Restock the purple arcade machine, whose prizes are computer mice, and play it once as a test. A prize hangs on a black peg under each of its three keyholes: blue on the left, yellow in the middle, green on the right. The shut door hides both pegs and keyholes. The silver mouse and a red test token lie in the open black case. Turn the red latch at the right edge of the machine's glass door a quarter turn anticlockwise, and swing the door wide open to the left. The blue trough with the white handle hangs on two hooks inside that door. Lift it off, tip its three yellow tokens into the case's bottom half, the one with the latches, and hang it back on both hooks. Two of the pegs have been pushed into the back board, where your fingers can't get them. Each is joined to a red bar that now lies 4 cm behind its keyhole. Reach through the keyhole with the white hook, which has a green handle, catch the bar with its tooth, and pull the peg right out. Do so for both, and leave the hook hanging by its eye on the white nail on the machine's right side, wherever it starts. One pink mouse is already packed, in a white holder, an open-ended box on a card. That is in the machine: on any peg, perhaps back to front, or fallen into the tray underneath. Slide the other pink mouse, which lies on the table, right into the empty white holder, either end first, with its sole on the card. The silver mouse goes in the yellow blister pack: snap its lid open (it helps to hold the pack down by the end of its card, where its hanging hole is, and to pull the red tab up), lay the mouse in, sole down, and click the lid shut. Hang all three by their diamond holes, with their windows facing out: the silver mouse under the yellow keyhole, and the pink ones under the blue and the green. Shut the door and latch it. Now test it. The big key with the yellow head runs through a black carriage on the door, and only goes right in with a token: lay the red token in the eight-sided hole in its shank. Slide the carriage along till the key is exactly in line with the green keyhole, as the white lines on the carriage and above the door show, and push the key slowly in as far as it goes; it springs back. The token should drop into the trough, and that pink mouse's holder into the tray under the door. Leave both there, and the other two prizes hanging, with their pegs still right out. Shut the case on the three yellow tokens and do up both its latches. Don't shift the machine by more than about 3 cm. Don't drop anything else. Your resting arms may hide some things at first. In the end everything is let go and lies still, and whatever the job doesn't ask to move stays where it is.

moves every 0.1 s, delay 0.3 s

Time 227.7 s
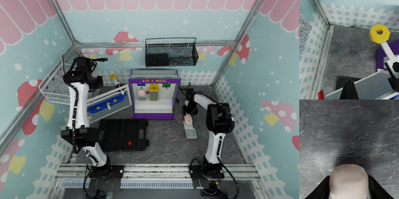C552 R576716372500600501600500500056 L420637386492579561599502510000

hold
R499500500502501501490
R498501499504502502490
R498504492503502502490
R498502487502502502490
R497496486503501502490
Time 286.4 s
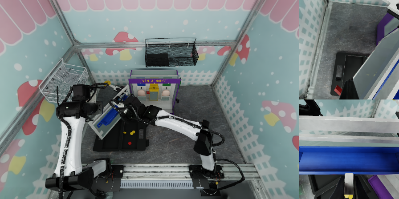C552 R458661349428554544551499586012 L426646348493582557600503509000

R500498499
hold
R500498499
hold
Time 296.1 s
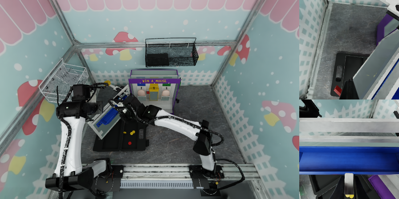C552 R458661349429555544553500585012 L426646349492581558600503509000

L500501498
R499501499 L500501498
L501501498
L501501498
L501501498
L500501498
L500501498
R500500500 L501501498
L501501498
L501501498
L500501498
R499501500500501500490 L500501498
R498501501
R498501501
R499501502
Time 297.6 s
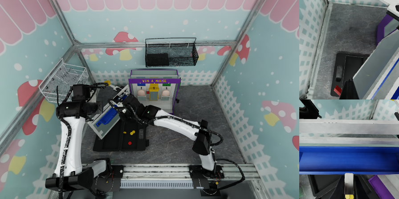C552 R458661349429554545553500585012 L426646348493581558600503509000

hold
hold
hold
hold
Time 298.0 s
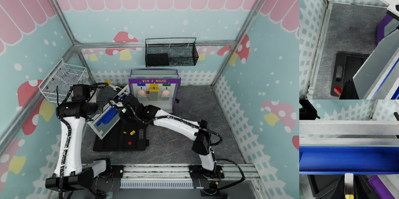C552 R457661350429554545554500584012 L426646348493581558600503509000

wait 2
R498503500
R498504500501500501490
R499507500
R500510500
R501511500500500500490
R501509499
R501506498
R500506498
R501506498
R501506498
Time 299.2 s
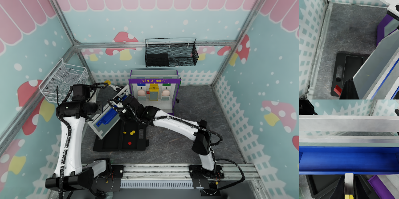C552 R457663350430554546554499584012 L426646348492581558600503509000

R500506498
R500506498
R501506498
R501508498
R500510498
R500509498500499500524
R501508497500499500524
R501508497499499500519
R505512499
R506512500499501497500
R506512500499501497500
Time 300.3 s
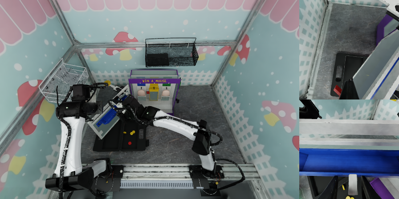C552 R456662350428552545553500585034 L426646349493581558600502509000

R513507496499501497500
R520503492499502497500
R526498487499502497500
R533493484498502496500
R536486483498502496500
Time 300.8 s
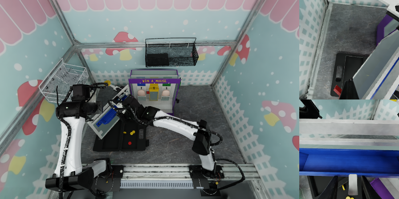C552 R456662350427552545553500585034 L426646349493581558600502509000

R537484483498502496500 L498499503
R531495486497502495500 L498498503
R525509489496502492500 L498498503
R520519491495502491500 L498498503
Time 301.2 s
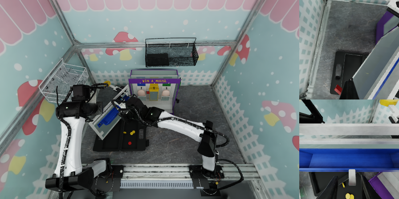C552 R461656347425548546553500585034 L426647347494582556600502509000

R519523492495502490500 L498498503
R519523492495502490500 L498498503
R518521492495502490500 L498499503
R517517493496502492500 L498498503
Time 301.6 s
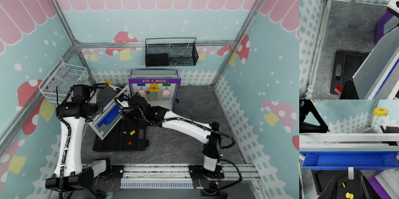C552 R463652346424546546553501585034 L426647347494582556600502509000

R513508495497502495500 L499498503
R509503496498501497500 L499498503
R504501498 L499499503
R501502499 L499499502
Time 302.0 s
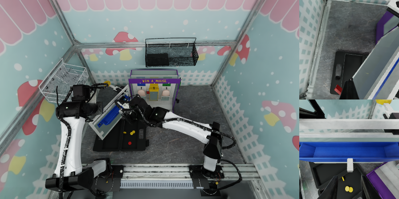C552 R466657345428553545553499585034 L426647347494582556600502509000

R499501499
hold
R498499500
R498499500
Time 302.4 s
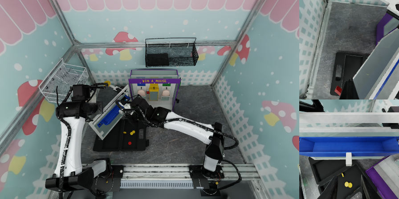C552 R468657344430555545554500584034 L426646348493582557600502509000

R498499501
R498499501
R498499500
R498499500
R498499500
R498499501
R498499501
R498499501
R498499501
R498499501
R512497508503505504500
R525495515506511508500
R529496516506512508500
R537494514506513508500
R540493513507513508500
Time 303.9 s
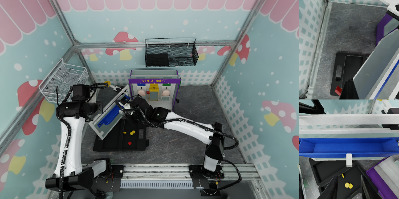C552 R469658344429553547555500583034 L426646348493582557600502509000

R546501511506513506500
R548505510505513505500 L505501499500503500500
R548506510505513505500 L510501497499505499500
R548508509504513504500 L513500496499506499500
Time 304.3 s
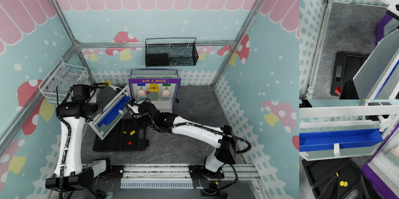C552 R480659345432546557563498577034 L426646348493582557600502509000

R549510509504514504500 L517499493500508500500
R549510508504514504500 L520499489500509500500
R548511508504513504500 L521499486500509499500
R548512508504513504500 L520500485499509499500
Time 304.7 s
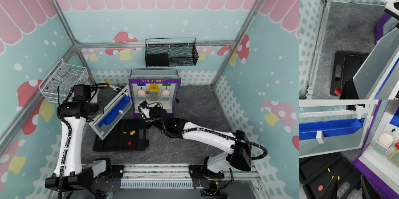C552 R493662345437542565571498570034 L428647348495582557600503506000

R549512507504513504500 L520501484499508499500
R548513506504513503500 L519502484498508499500
R548513506504513503505 L522502483498509499500
R549514506504513503505 L523502483498510499500
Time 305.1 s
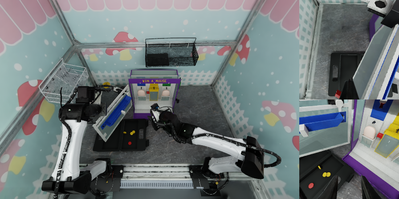C552 R507666346443538573578498562034 L434646346500581559600503497000

R548515505503512502500 L524502484498510499500
R548516504503512502500 L527501485498511499500
R548517504504512502500 L531501486498513499500
R546519504503511501500 L531501487498514499500
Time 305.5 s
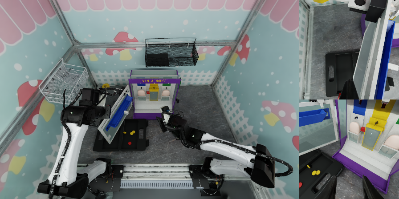C552 R520670346450533580585498553038 L441646343506581559599503485000

R547520503503510501500 L535498492500514499500
R546519502504510500500 L538495497501515499500
R542519500503508500500 L538493501502514498500
R541520500503507499500 L539492505502513497500
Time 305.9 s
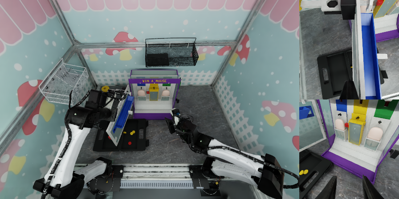C552 R534673346458529586590499544038 L451646340515581557595504470000

R542521500503507499500 L542490507503514496500
R538522499502506499500 L542488507503513496500
R536523499501507499500 L544489510503512496500
R536524499500508500500 L546489513503512496500
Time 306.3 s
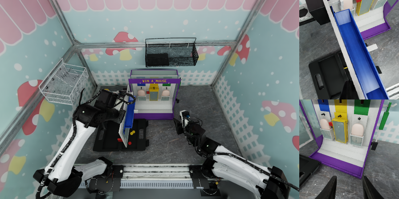C552 R548677347468523592594500533038 L463647340523582552589504454000

R533524499499508499500 L541489513504510495500
R521520498499504499500 L541489517504509495500
R508515498498500498500 L542488520504508495500
R501516498497499497500 L540486520504507495500
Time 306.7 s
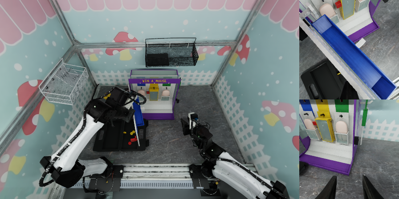C552 R560681347477520595597502523038 L476647343529583548582504443000

R501515498497499497500 L542486524505506493500
R502515498497499497500 L541485526506506493500
R503515498497500497500 L539484526506505492500
R501513498497499497500 L541483530508504491500
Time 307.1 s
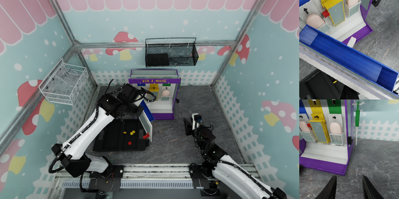C552 R562680347478518596598503522038 L486648348532583546578504438000

R501508499 L541482533510504490500
R501504499 L539481531511504489500
R501504499 L538481535512503488500
R501503499 L538481538513502488500
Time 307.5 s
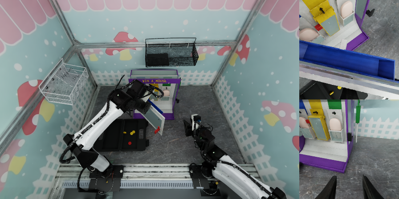C552 R562683346478520595597502522038 L495648354535581547577504436000

L534480535512502488500
L530481539512501488500
L525481543512500489500
L522482542512499489500
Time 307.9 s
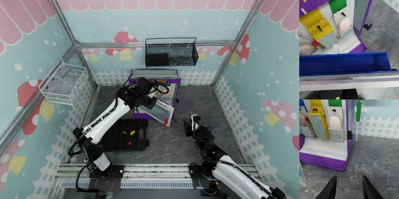C552 R562684346478522595597501523038 L505649365540575552576503436000

L519483542511499490500
L515484536510499491500
L512485532509499492500
L510485528508499493500
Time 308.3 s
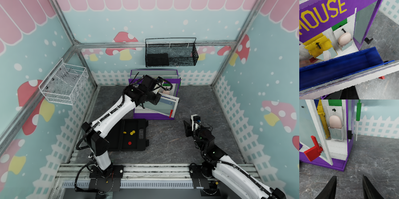C552 R562684346478522595597501523038 L512649374544569558578503437000

L508486525507500494500
L507486521506500495500
L506486519506500495500
L505486517506500495500
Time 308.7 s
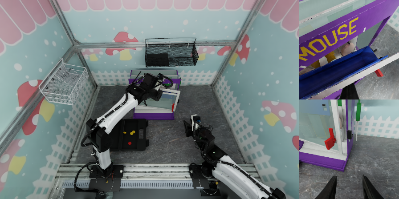C552 R562684346478522595597501523038 L514649381545565561579503439000

L504487517506500495500
L504487517506500495500
L502488516505500496500
L501490515504501497500
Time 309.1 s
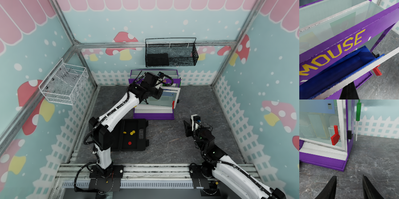C552 R562684346478522595597501523038 L515649384546563563579503439000

L500490512504501497500
L501489510504501497500
L500490509503501498500
L500490508504501498500
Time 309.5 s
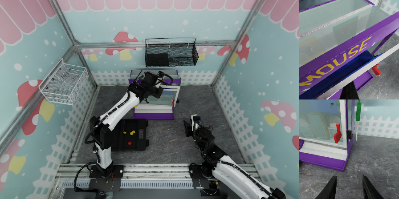C552 R562684346478522595597501523038 L515649387546562563580502439000

L500490508504501498500
L500490508503500498500
L501490508503500497500
L501490506503500497500
L501491503503500498500
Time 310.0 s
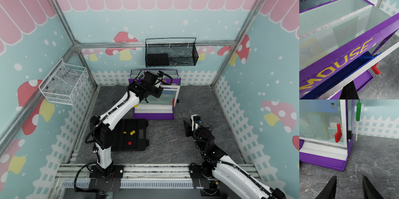C552 R562684346478522595597501523038 L515649387547562563579502438000

L501492501
L501494500
L500495500
L500497499
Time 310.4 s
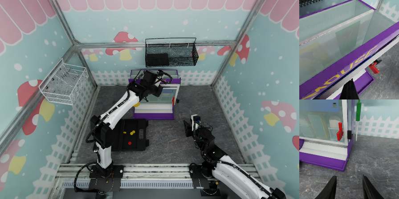C552 R562684346478522595597501523038 L515648389548560564579502439000

L500497499
L500497499
L500497499
L500497499
L500497500
L500497499
L500497499
L500497499
L500497500
L500497500
L500497500
L500497500
R491497512506505502500 L500497500
R482494524511509503500 L500497500
R481495526511510504500 L500497500
R481491528514513506500 L500497500
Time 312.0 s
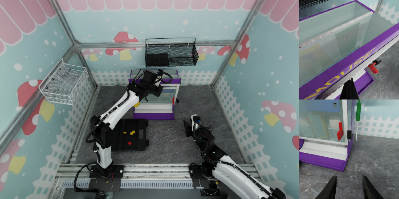C552 R562684346478521595598501522038 L515648389548560564579502439000

R483480530519516510500 L500497500
R478477533521516511500 L500497500
R477474536521515511500 L500497500
R478468535522514511500 L500498500
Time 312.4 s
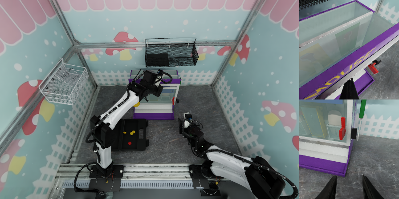C552 R555690354485520597599496516038 L515648389548560564579502439000

R478466535522512511500
R485476522516509508500
R493491521508505503500
R499500520502502499500
